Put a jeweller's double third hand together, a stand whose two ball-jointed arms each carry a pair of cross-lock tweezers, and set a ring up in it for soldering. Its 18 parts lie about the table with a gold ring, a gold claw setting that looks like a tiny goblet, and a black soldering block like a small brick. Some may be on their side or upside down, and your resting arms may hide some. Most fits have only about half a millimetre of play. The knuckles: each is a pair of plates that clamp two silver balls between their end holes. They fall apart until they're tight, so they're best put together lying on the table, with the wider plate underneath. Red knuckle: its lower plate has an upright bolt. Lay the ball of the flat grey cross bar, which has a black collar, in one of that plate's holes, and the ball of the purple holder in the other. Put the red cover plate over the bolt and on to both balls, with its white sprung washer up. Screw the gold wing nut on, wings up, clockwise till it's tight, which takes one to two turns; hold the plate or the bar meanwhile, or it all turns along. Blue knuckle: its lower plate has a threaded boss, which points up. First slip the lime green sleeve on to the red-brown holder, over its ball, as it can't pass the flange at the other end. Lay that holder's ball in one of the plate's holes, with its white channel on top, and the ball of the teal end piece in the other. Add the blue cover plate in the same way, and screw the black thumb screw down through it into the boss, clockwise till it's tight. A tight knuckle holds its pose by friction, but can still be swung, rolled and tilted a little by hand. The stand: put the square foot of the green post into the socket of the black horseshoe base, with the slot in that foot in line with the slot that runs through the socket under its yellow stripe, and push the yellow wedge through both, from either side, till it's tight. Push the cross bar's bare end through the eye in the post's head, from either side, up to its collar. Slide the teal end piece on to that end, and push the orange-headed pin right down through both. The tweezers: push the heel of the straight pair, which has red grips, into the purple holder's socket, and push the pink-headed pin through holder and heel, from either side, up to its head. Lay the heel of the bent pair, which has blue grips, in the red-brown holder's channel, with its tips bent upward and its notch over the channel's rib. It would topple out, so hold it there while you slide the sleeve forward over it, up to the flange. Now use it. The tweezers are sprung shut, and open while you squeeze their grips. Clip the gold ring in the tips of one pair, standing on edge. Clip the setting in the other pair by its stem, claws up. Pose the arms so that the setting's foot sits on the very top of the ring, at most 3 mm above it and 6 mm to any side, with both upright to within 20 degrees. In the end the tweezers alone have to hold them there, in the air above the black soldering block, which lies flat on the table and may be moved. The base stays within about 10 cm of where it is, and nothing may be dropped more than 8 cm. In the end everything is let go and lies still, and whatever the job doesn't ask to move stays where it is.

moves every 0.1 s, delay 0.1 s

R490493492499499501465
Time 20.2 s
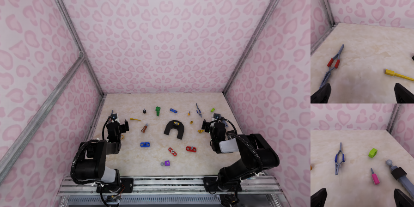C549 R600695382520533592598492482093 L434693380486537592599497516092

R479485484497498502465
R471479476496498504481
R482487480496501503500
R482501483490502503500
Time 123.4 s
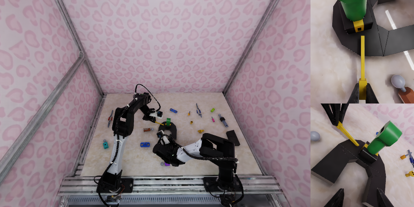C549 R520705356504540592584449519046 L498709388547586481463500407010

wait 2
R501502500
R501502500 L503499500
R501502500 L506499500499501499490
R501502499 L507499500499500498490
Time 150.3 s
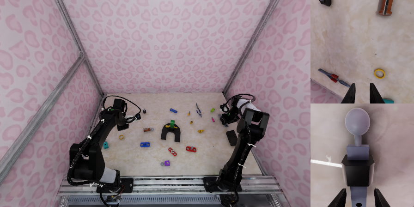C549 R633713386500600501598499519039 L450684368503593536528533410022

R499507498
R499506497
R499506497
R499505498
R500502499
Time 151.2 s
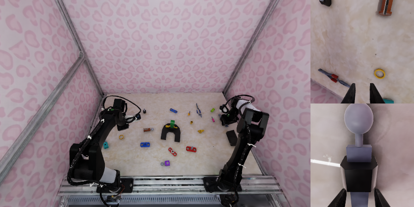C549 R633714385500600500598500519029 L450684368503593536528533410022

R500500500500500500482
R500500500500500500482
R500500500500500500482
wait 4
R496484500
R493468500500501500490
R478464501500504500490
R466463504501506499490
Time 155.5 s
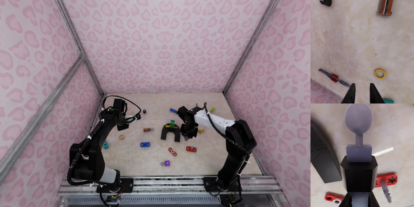C549 R551701351502600496592497460020 L450684368503593536528533410022

R482494469505515501490
R485492477505511501490
R487492478505513502490
R488495476505515502490
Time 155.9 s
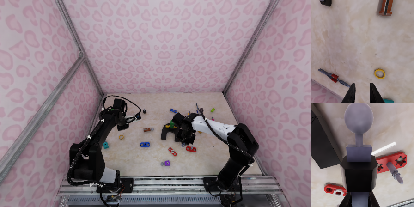C549 R546702341502600496588496452020 L450684368503593536528533410022

R488497467504516502490
R488495476504512502490
R491497480505512502490
R493500482505512502490
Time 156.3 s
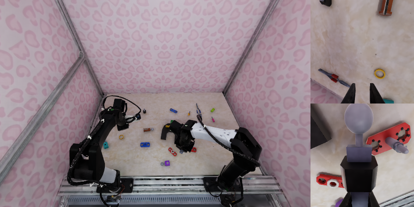C549 R542704330503600496583496444020 L450684368503593536528533410022

R496502480504512502490
R495501483504510502490
R495499489504510503490
R496496495504507503490
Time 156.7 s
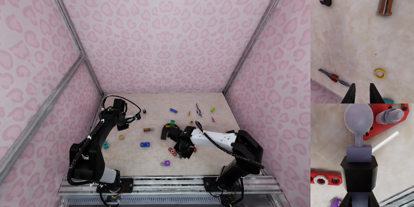C549 R541707323503600496577495437020 L450684368503593536528533410022

R497498499504505503490
R498499502504503503490
R498501503504502502490
R498501503504501502490
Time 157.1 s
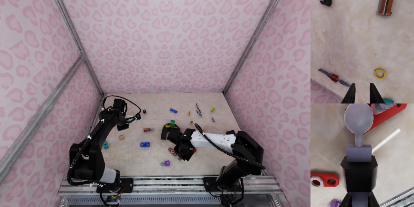C549 R541709321502600497575496433020 L450684368503593536528533410022

R498502503503501502490
R499504503503501501490
R499503503
R499501503
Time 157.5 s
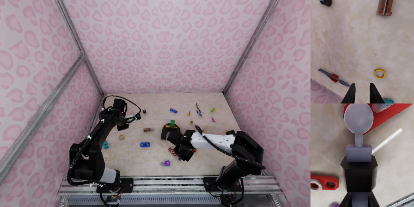C549 R540711321501600498574498433020 L450684368503593536528533410022

R500499502
R501498502
R501498501
R502498501
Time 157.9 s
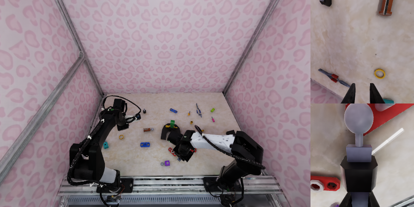C549 R540711322500600498574499433020 L450684368503593536528533410022

R502498502
R502499502
R502498502
R501498502
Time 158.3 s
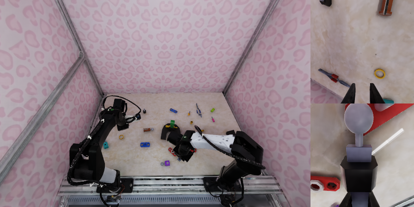C549 R540711322501600499574499433020 L450684368503593536528533410022

R501498501
hold
hold
hold
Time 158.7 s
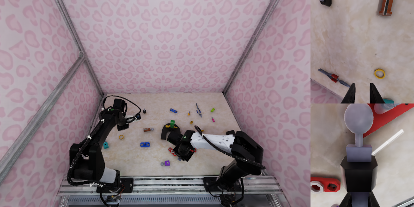C549 R540711322501600500574499432020 L450684368503593536528533410022

R500502500
R500505500500500501490
R501508500
R499510501
R497510502
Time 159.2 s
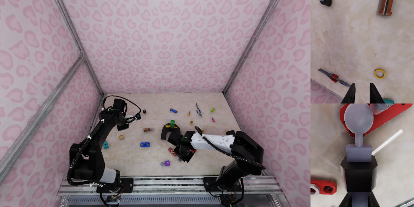C549 R541712321502600499574498433020 L450684368503593536528533410022

R496508503500500503490
R496507503
R496505502
R496504501
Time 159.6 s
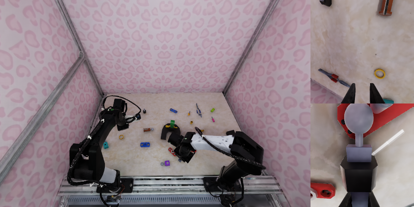C549 R541714321501600500574500433020 L450684368503593536528533410022

R497504501
R497504500
R498503500
R499503499
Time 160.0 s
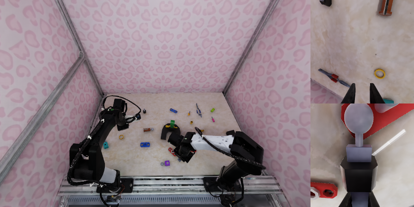C549 R541714322499600501574501432020 L450684368503593536528533410022

R499503499
R500502499
hold
hold
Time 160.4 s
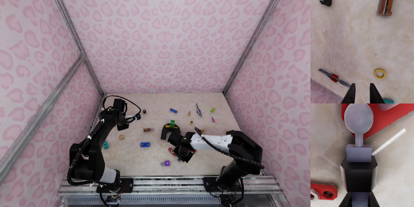C549 R540714322499600500574501432020 L450684368503593536528533410022

R500500499500500500514
R500500499500500500512
R500500499500500500511
hold
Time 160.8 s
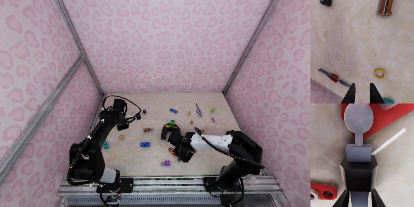C549 R540714322499600500574501433031 L450684368503593536528533410022

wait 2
R500490500
R500480500
R500470501
R498461503
R498468502
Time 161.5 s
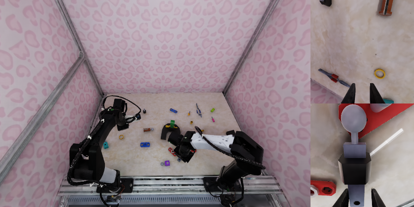C549 R541711322500600499574499432031 L450684368503593536528533410022

R500480500
R502490499
R501492500
R499492502
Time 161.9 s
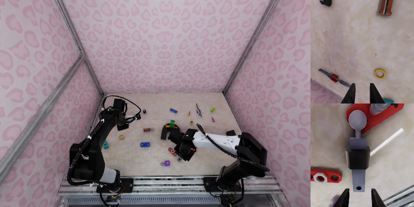C549 R541707321500600499574499432031 L450684368503593536528533410022

R498492502
R497492503
R497493502
R498496502
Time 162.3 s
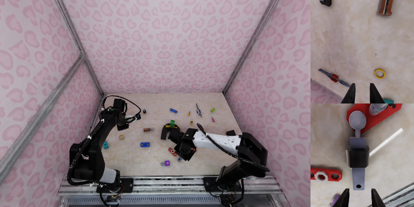C549 R541705322500600499574500432031 L450684368503593536528533410022

hold
hold
hold
R506494513503500501500 L515504497501501497524
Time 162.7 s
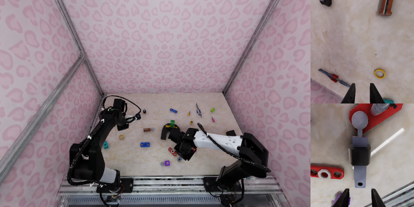C549 R540705322499600500574501432031 L450684368503593536528533410022

R511487526506500502500 L529508495502502494524
R515481536509500504500 L540512492503503491513
R512485528508499503500 L534510492502502492500
R512486528509497502500 L533506492504501491500
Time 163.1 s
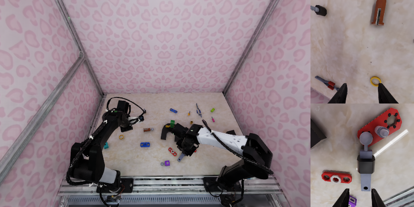C549 R544701329495600504572506430031 L457687366508593535526532409045

R513486531509497502500 L535504492505500490500
R515482538511497503500 L542508487504501488500
R511485531510498502500 L532505490503501490500
R510484531510497503500 L531505490503500490500
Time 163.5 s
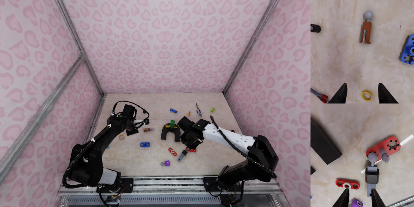C549 R549696338493599512571513431031 L467690362516592536526532409046

R510484534511497503500 L533505487503500489500
R513480541512498504500 L541508481502502487500
R508484533511498504500 L531505486502501489500
R506483533511496504500 L529504486501500489500
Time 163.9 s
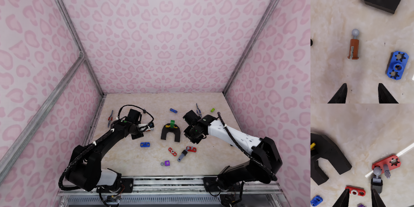C549 R554692346491598519570520432031 L476693358525590536526530408046

R508482535511496504500 L531504483501501488500
R510478543513497506500 L537507476500503487500
R505482535511498505500 L529504481501502489500
R498490521508496504500 L528504481500501489500
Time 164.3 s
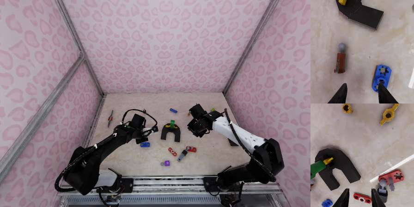C549 R559686356489595528569528433031 L485696351534588534525526407046

R493496510505496503500 L530504478500501488500
R492498507503497503500 L534506471498503487500
R493498507503498503500 L533507467497503486500
R493498507503498503500 L532506466496503485500
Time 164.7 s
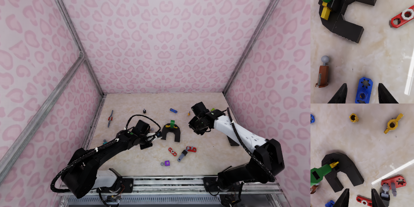C549 R560685358487594530570530435031 L493699343542586530523522405046

R494498506503498502500 L531506465496503485500
R496499504 L529505464495503485500
R498500502 L527504463495504485500
L524503464495503486500
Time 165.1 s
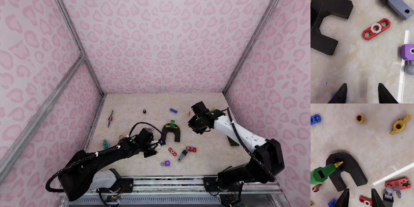C549 R558684360485593533571533437031 L501703332552582523520514403046

L519501474496502489500
R500502499 L515500478496501490500
R500502499 L512499481496501491500
R500502499 L510501479496502492500
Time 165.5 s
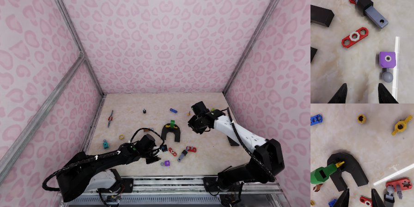C549 R558684360484593533571534438031 L505704323560579516517507402046

R500502499 L509500481497502493500
R500502499 L508500484498502493500
R501502499 L507500486498501494500
R501502499 L506500488498501494500
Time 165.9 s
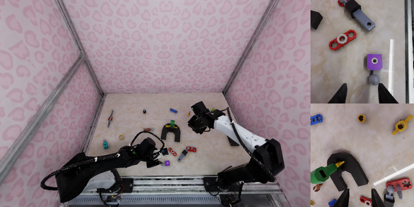C549 R558684360484593533571534438031 L507705318563577512515503401046

R501502499 L506499488498501495500
R501502499 L505499488498501495500
R501502499 L505499488499502495500
L504500491499501496500
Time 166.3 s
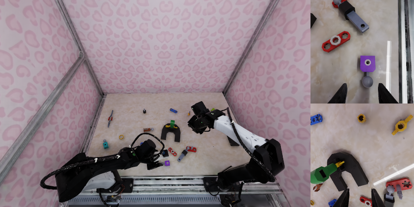C549 R558684360484593533571534438031 L508706315565575510514501401046

L503499494500501496500
R501502499 L503499496500500497500
L502499496
L501500496
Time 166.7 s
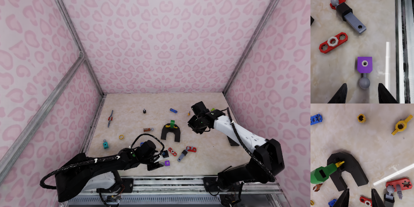C549 R558684360484593533571534438031 L509706314566575509514500401046

L501500496
L501500497
L501498499
L501498500
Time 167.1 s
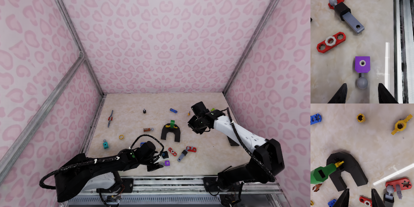C549 R558685360485593533571534438031 L509706313567574509514499401046

hold
hold
hold
hold
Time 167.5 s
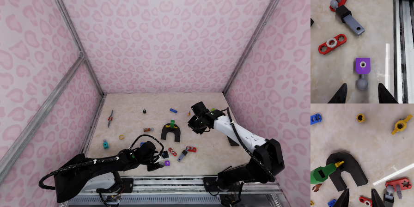C549 R558685360485593533571534438031 L509705313568573509514500401046

L506507500
L511513501
L513516502500501500500
L512514505
L512509507
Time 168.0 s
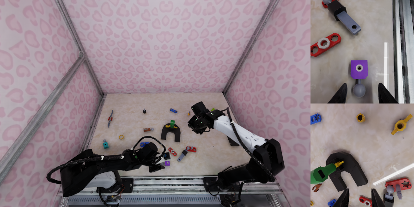C549 R558685360485593533571533438031 L511710312567574507512498401046

L511506506502499498500
L510506506
L508506506
L508507506
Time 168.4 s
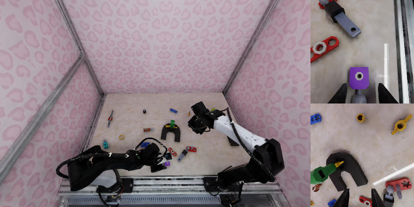C549 R558685360485593533571533438031 L514712313568573506511498401046

L505505505
L505504505
L504503506
L503504505
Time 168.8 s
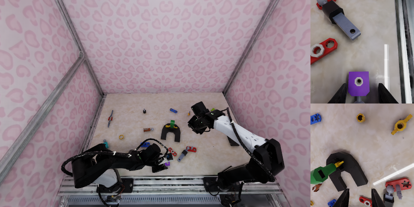C549 R558685360485593533571533438031 L516713313569572507511498401046

L502503505
L501502505
L501502505
L501502505
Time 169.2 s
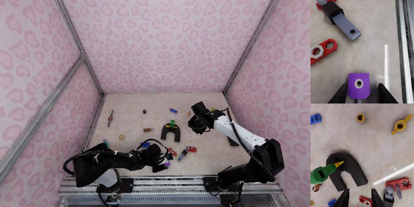C549 R558685360485593533571533438031 L516714313569572507512498401046

L501501504
L501499503
L502498503
L502498502
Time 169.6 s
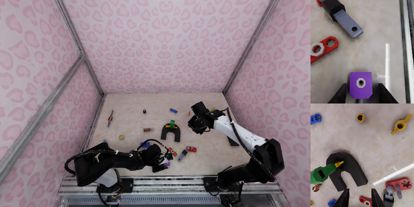C549 R558685360485593533571533438031 L516715314568573508513499401046

L502498501
L501499501
hold
L501499500500500500460
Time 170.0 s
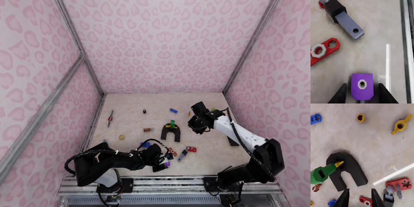C549 R558685360485593533571533438031 L516714314568573509513500401046

L500500500500500500460
L500500500500500500473
L500500499500500500473
L500500499500500500473
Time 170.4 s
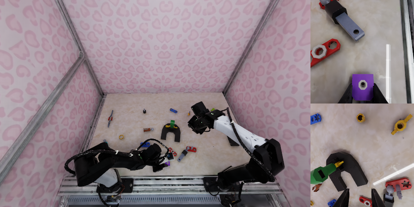C549 R558685360485593533571533438031 L517714314568573509513500401027

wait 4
R498498496503493499500 L500487502502501500490
R496496492507485499500 L501473504504502499490
R495493490510479498500 L505469509510506498490
R492485491514475499500 L508473513517509497490
R489481494516473500500 L506486514520512500490
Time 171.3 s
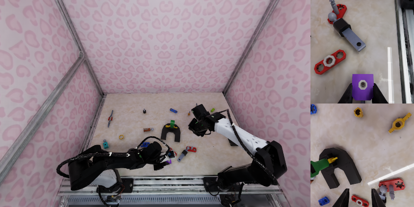C549 R559687357484593532578532446031 L519706316571569511511504401027

R488483494516472500500 L506491515522513500490
R488485493515471500500 L510486518525514498490
R487485493515470501500 L513483522527515496490
R487484493515470501500 L514480524528515495490
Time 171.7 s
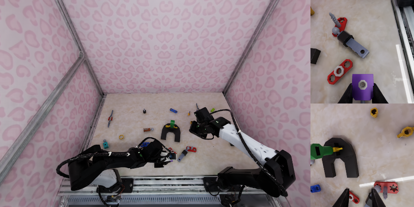C549 R558684354478590538589534470031 L521704318573567514499522403027

R487483493515470501500 L515479524528515495490
R486483493516470501500 L516478522528515495490
R486483492516470501500 L517477520527516494490
R486483491516470501500 L516477520527517494490
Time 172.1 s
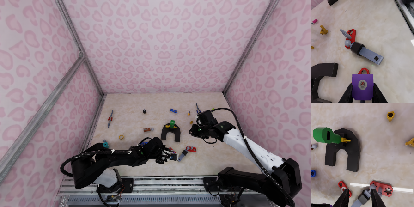C549 R557682350471586541594533497031 L525700324577560520488545412027

R486483491515470502500 L516477520527517494490
R486483491515470502500 L516477518527517494490
R486483490515469502500 L517477517527517494490
R486483490516469502500 L516477517527517494490
